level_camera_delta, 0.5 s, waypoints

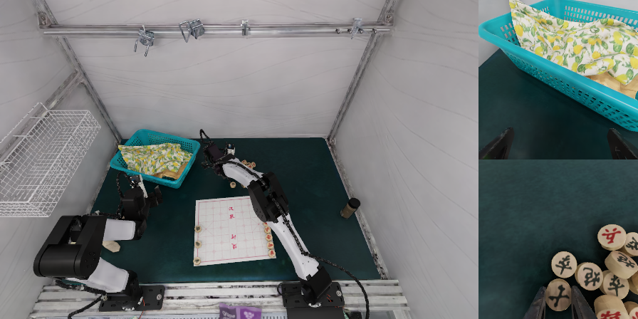R -45 851 659, 16 78 61, 97 -1 -24, 25. L -391 793 496, -23 42 88, 97 -1 26, 93. Camera 872, 0 77 64, 100 0 0

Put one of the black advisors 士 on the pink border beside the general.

R482430474509498507495 L500500500
